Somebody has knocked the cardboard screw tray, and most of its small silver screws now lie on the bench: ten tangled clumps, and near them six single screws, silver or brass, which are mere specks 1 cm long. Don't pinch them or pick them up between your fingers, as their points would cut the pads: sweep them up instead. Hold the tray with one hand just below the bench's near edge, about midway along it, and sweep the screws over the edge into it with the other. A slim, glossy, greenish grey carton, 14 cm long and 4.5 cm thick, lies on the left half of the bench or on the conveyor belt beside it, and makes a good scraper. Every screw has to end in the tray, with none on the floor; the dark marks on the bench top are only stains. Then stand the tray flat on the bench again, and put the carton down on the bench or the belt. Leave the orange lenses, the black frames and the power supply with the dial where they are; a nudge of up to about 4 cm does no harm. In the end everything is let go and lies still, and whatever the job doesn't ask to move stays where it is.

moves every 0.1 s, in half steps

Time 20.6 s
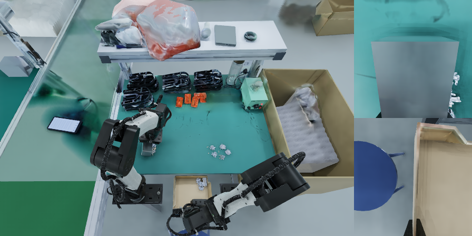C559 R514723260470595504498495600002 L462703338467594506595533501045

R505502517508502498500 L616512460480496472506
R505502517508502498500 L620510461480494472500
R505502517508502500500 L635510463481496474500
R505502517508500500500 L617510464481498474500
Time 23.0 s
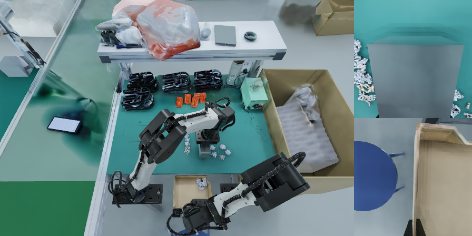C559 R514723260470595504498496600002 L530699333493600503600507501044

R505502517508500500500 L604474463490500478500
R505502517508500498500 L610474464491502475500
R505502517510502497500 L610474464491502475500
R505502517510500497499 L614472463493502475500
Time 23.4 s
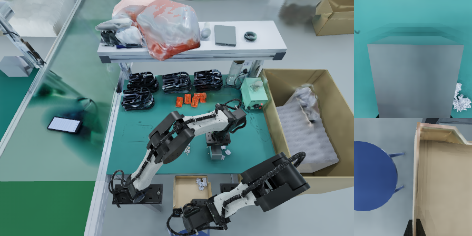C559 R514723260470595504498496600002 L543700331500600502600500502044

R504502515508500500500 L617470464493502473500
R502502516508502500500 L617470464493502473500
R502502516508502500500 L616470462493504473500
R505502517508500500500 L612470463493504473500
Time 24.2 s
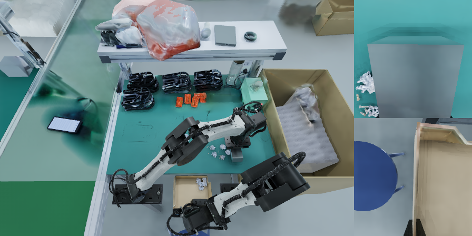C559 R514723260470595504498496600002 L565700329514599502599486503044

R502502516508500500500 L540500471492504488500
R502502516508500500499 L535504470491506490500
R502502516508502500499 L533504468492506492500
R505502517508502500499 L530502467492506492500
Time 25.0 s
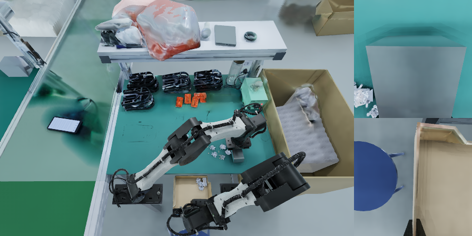C559 R514723260470595504498496600002 L567704329515599503599485504044

R502502516508502500499 L525504464492508494500
R502500516508500500499 L523504463490508494500
R504502515508500500499 L521504463490508494500
R504502515508502500499 L521502463490508494500
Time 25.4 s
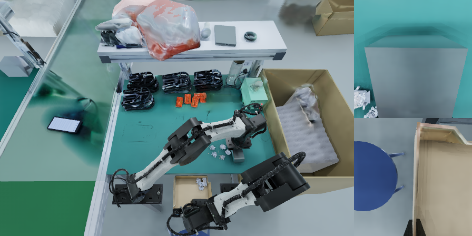C559 R514723260470595504498496600002 L568704329516599503599484504044

R504502515508502500500 L521502463491508496500
R505502517510502497499 L517502464491508496500
R505502517510502497499 L514502469491506496500
R505502517510500497499 L510502476491504498500
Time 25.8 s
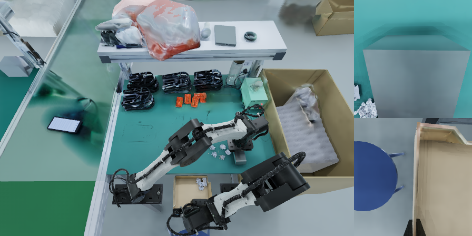C559 R514723260470595504498496600002 L570704326518598501598482502044

R502502516508500500499 L505502486494502500500
R502502516508500500499 L500500494
R502502516508502500499
R504502515508500500499
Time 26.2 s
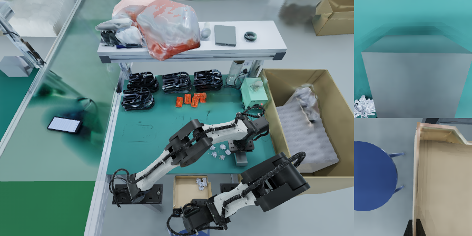C559 R514723260470595504498496600002 L571705325519598498598481501044

R505502517510502497499
R505502517510502497499
R505502517510502497500
R502502516508500500499
R502502516508500500499
R502502516508500500499
R502502516508502500499
R502502516508502500499
R499506504507500502499 L497510503
R496512493505500505499 L495520504
R498524494507500504499 L491500505503500497500
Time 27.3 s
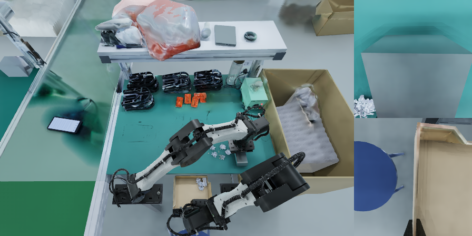C559 R514724260470595505498494600002 L571705325519598498598481501044

R499534496507500502499 L485482506506500492500
R498524501 L452484505505500495500
R490508492495500505499 L427486505505500495500
R485494492492500508499 L403488508
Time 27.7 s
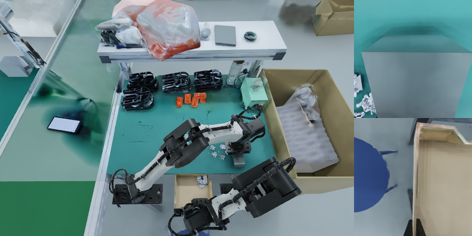C559 R515727263471595510497489599002 L566704323522597499597478500045

R488490495491500506499 L395490510
R491488496491500505499 L404490520
R493490496493500504499 L401492523
R495494495 L394492523
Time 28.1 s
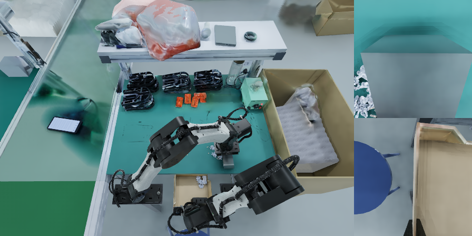C559 R514726263469595508498492600002 L554704322523597499597477500045

R497498497 L398492520
R497498497 L391494517505498503500
R497498497 L391496517505500503500
R497498497 L394496514505500505500
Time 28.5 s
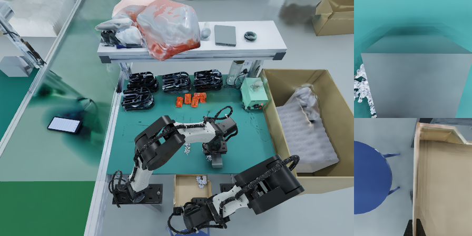C559 R514726263469595507498492600002 L542704323524597499597476500045

R497498497 L390496516504500505500
R497498497 L387496512504500505500
R497498497 L391498511504500505500
R497498497 L419466508506506507500
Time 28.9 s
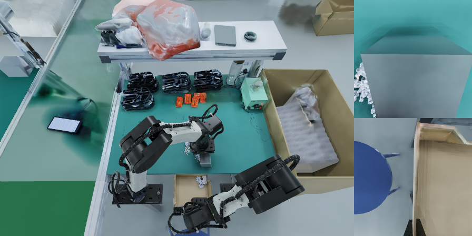C559 R514726263469595507498492600002 L529704324523597499597477500045

R497498497 L450436505506512507500
R497498497 L468416503508516508500
R497498497 L473432522509528510500
R497498497 L474458540513540511500
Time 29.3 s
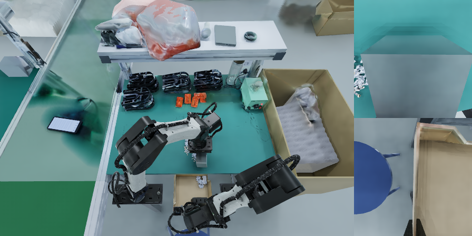C559 R514726263469595507498492600002 L526699323518598496598482492045

R497500497 L471474552515548510500
R497498497 L462488558516552514500
R497500497 L463486562518554514500
R497500497 L468478567522556511500
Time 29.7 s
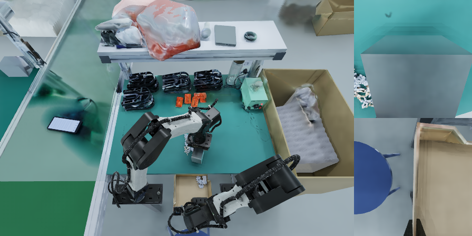C559 R514726263468595507498492600002 L524700328512599494594487468045

R497500497 L469474569521558509500
L467476569522558511500
L465478570522558511500
L465478568522558513500
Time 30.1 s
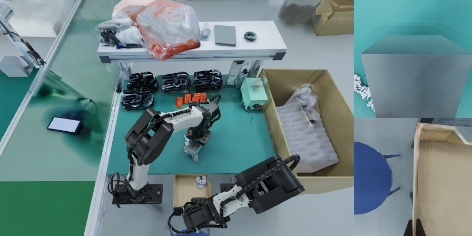C559 R514726262468595507498492600002 L522700335508600497582492444045

L465478568522558513500
L465476570522558513500
L465476570522558513500
L465476570522558513500
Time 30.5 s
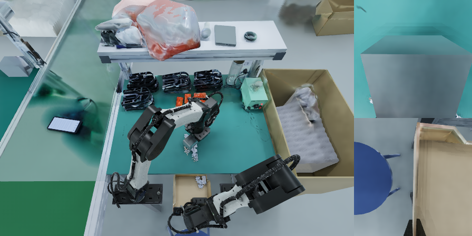C559 R513726262468594507498492600002 L520700342504600501564498423045

L468474573524558512500
L469474577524558510500
L470472579524556510500
L470472579524556512500
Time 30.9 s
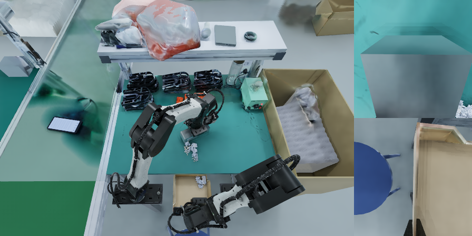C559 R513726262468594507498492600002 L518701349502600505542504409045

L469472577526556512500
L471472576526558512500
L470472579525558510500
L474472586527556509500
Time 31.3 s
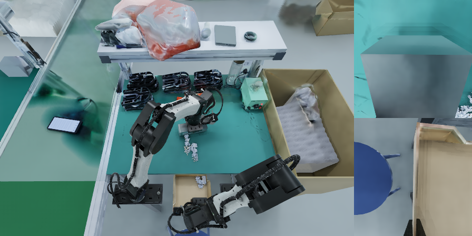C559 R513726262468594507498492600002 L515701354499600509515509402045

L478484572524540506500
L485494558522526504500
L487500545519514503500
L486500539517508502500
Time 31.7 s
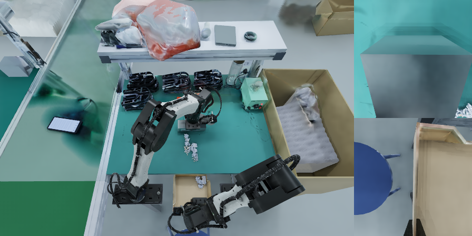C559 R513726262468594507498492600002 L515703359499599512502512401045

L482500534515504502500
L479504529513502503500
L478506525513500503500
L477508523513500503500
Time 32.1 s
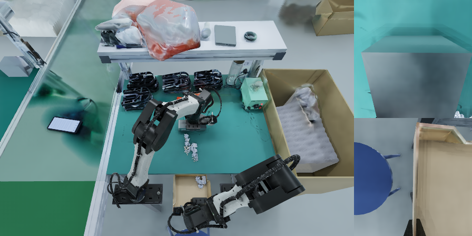C559 R513726262468594507498492600002 L515705359499599513500513401045

L475508523511500503500
L475506523511500503500
L475504521511500503500
L475504521511500503500
L475504521511500503500
L475504521511500503500
L475504521511500503500
L475504521511500503500
L475504521511500503500
L475504521511500503500
L475504521511500503500
L475504521511500503500
L475504521511500503500
L475504521511500503500
L477490515515500500500
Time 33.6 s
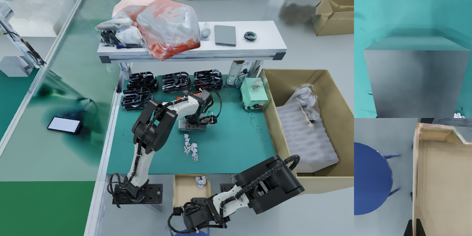C559 R513726262468594507498492600002 L516705359500599514500514401044

L479476506517500495500
L475482484517500493500
L474488466515500494500
L473488441512498497500
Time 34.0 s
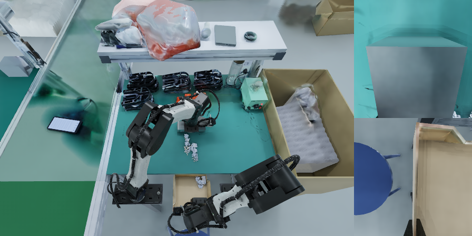C559 R513726262468594507498492600002 L514705357504598519501519402044

L479490423508498500500
L482490412
L481490437
L478492435
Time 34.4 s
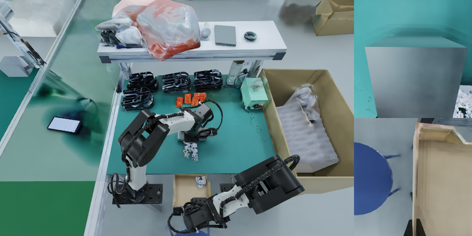C559 R513726262468594507498492600002 L515705344505598521499521402044

L475492432502494501500
L476490413
L475492432
L473492433501496504500
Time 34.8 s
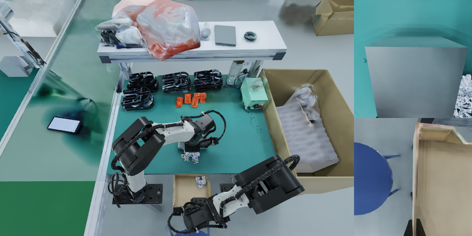C559 R513726262468594507498492600002 L515705333505598520499520402044

L470494429501494504500
L467494411501494504500
L468492428501494504500
L468494428499492504500
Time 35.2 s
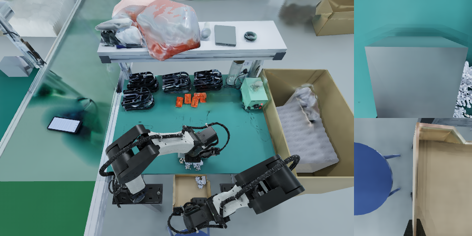C559 R513726262468594507498492600002 L515705321506598520498520402044

L467494426499490504500
L466494412501492504500
L463494433500494506500
L462494436500490506500
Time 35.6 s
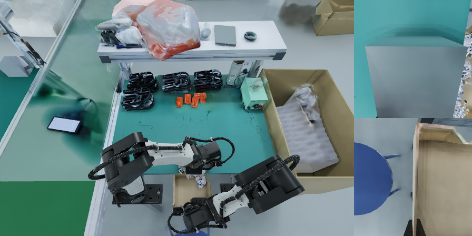C559 R513726262468594507498492600002 L516705309506598520498520402044

L463494433502490506500
L465492416501492504500
L463492440501492504500
L464454481504488501500
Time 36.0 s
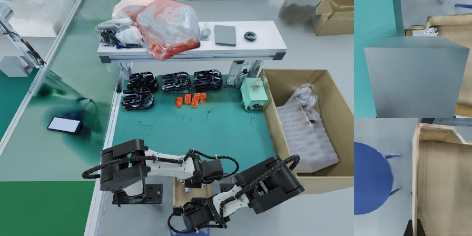C559 R513726262468595506498493600002 L514706296503598518495518402044

L468416511505486496500
L450422530503490495500
L437440544500492494500
L415468552499494496500
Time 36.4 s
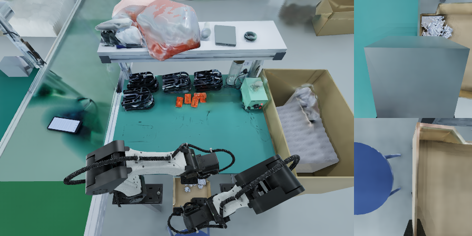C559 R513726262468595506498493600002 L508697300504598518503517402044

L421486536
L419494530497508503500
L422492534496510501500
L413490545496508499500
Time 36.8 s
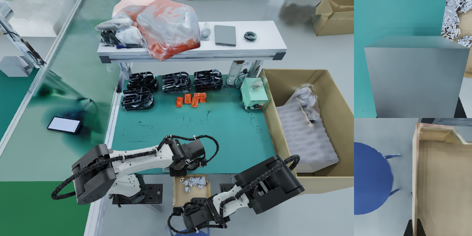C559 R513726262468595506498493600002 L496697306501599514505514401044

L408490542495510497500
L409490537493512498500
L410492535493516498500
L411496533492518500500
